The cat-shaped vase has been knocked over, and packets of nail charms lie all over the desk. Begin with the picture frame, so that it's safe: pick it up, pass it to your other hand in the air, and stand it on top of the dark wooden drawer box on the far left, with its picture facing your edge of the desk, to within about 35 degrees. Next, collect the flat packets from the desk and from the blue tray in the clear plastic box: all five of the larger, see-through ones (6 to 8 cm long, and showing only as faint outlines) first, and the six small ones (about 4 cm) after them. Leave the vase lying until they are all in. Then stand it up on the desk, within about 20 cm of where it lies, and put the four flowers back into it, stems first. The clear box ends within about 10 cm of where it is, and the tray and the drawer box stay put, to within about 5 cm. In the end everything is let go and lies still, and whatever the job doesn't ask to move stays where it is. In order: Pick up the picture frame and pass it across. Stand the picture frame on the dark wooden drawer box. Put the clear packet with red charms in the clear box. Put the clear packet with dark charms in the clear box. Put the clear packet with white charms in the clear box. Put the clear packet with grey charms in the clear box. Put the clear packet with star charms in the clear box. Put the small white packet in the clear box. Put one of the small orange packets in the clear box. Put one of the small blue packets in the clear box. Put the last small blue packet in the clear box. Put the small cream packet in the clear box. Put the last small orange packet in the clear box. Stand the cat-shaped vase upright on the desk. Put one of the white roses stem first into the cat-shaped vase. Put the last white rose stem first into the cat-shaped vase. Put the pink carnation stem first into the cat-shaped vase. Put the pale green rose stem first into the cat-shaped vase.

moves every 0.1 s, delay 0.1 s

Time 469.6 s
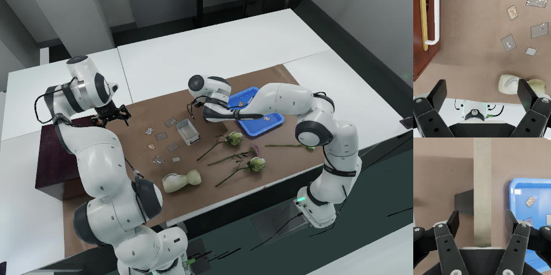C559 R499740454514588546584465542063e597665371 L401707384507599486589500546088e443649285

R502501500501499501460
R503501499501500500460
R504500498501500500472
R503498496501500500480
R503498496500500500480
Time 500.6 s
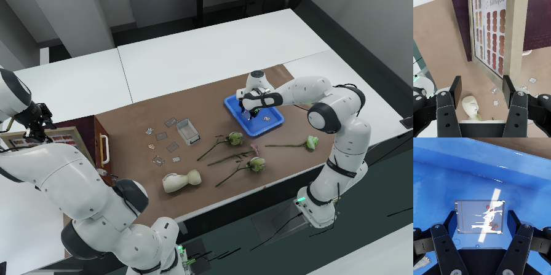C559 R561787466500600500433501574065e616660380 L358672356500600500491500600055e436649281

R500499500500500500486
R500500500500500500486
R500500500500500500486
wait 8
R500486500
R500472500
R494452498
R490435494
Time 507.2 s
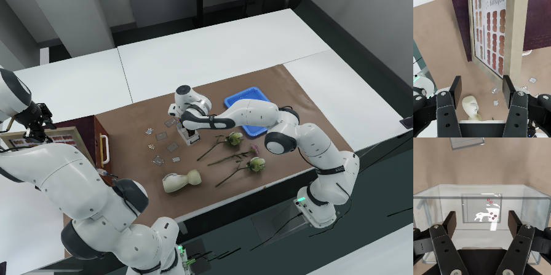C559 R469779428498600497444501583070e577695378 L358672356500600500491500600055e436649281

R502500500
R502498499
R502497499
R502497499
R501497499
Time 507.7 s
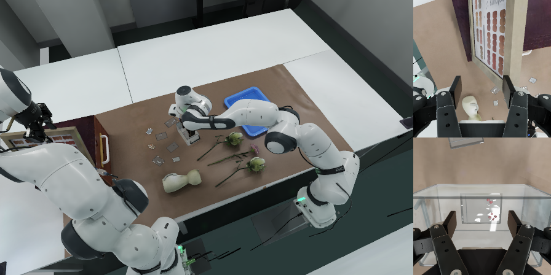C559 R469780428498600498444501583070e577694378 L358672356500600500491500600055e436649281

hold
R500486500
R500473500
R499454499500503500500
R498439497500505500500
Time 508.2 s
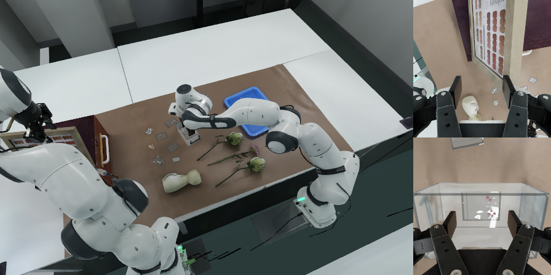C559 R469776428497600498444500583070e578692377 L358672356500600500491500600055e436649281

R487446487499522502506
R476459477498537504506
R467482467497550506514
R462498461497555507508
R459506461498558508511
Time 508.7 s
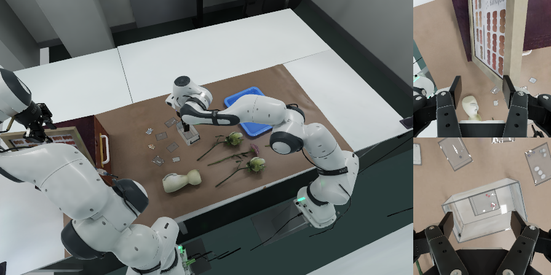C559 R465759423493600502479497598080e579687373 L358672356500600500491500600055e436649281

R460509461498559509500
R461511462499559510500
R461513463500559510500
R468528469500548508500
R472542476500537506500
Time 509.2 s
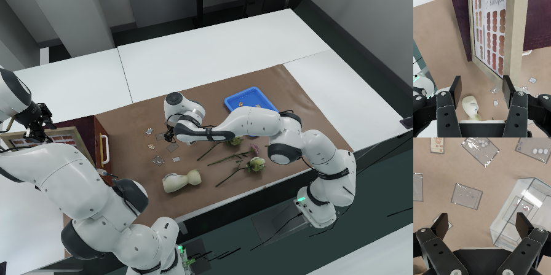C559 R453761410488599512552496585087e574687364 L358672356500600500491500600055e436649281

R479558486499522505500
R484568494499512503500
R488561498499505503500
R490550499499503502500
R490534497498502502500
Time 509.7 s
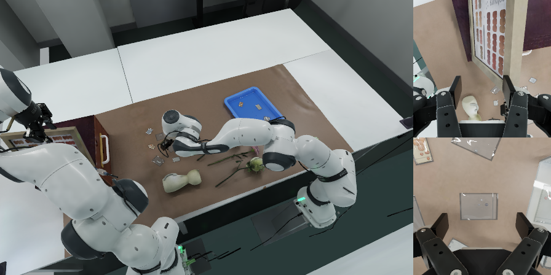C559 R449778406488598516571497570087e570693361 L358672356500600500491500600055e436649281

R490523495
R491519494
R491519494
R491519494
R491519494
R491519494
R491519494
R491519494
R491519494
R491519494
R491519494
R491519494
R491519494
R491519494
R500500500500500500500
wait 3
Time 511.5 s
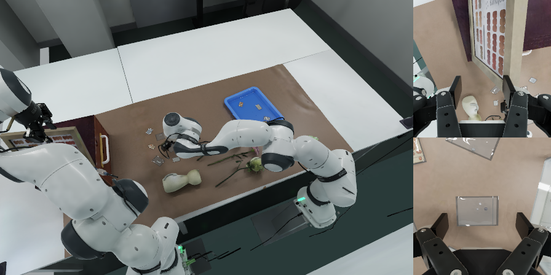C559 R449783407488598517572497569087e570695361 L358672356500600500491500600055e436649281

R499500498
R499500497
R498493496
R496485495
R492487492498500501500
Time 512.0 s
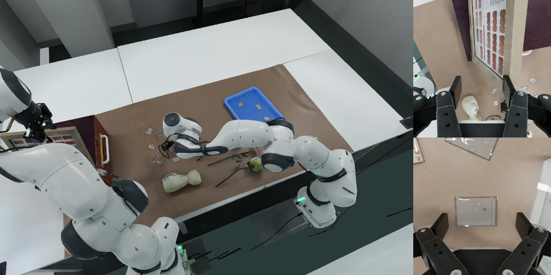C559 R449783407488598517572496569087e570695361 L358672356500600500491500600055e436649281

R489489490496501502500
R490497491496501501500
R492505494497500501500
R494511496
R494516496
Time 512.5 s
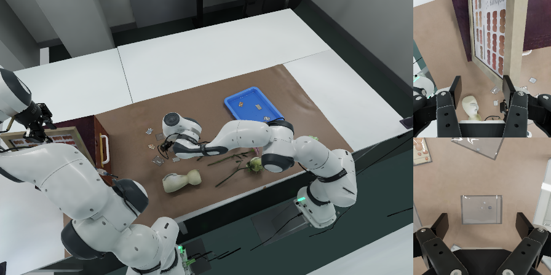C559 R448782406487598516572498569087e569695360 L358672356500600500491500600055e436649281

R493517496
R492517497
R492511497
R492506497
R492501497
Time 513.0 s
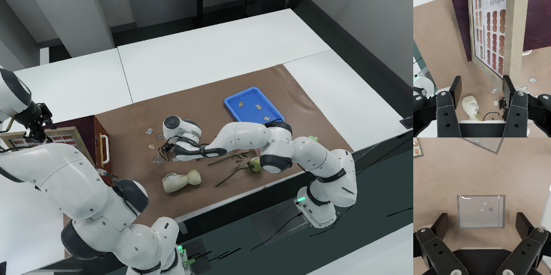C559 R449788406488598516572498569087e569697360 L358672356500600500491500600055e436649281

R492499497
R492499497
R493499497
R493499498
R495499500
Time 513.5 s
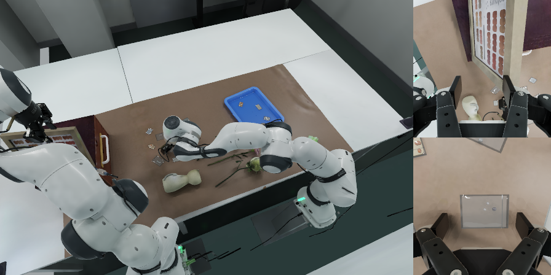C559 R448788405487598515572499569087e568698360 L358672356500600500491500600055e436649281

R496500502
R498502503
R500502502
hold
hold
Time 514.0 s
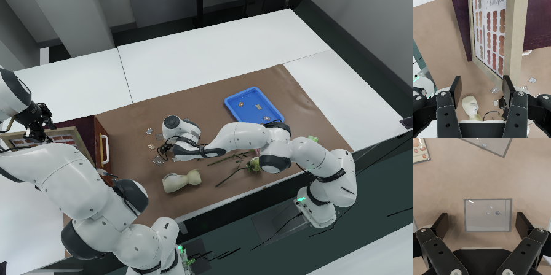C559 R446788405486598515572500569087e568699361 L358672356500600500491500600055e436649281

R502499498
R502498498
R502498499
R502499500
R502499500
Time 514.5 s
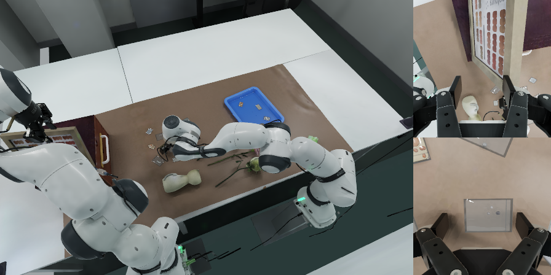C559 R446788405486598514572500569087e568699361 L358672356500600500491500600055e436649281

hold
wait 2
R501499500500500499460
R501499500500500499460
R501499500500500500461
R500499500501500500478
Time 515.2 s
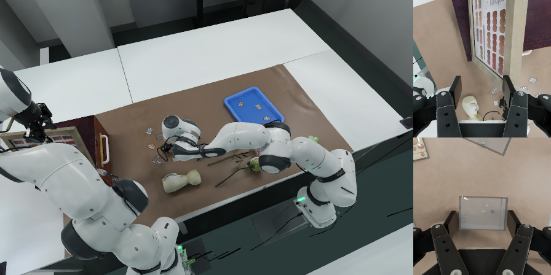C559 R447788405487598514572500569064e568699361 L358672356500600500491500600055e436649281

R500502500500500500485
R500502500500500500486
R500502500500500500487
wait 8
R500488500
R500474500
R500454500
R501435500
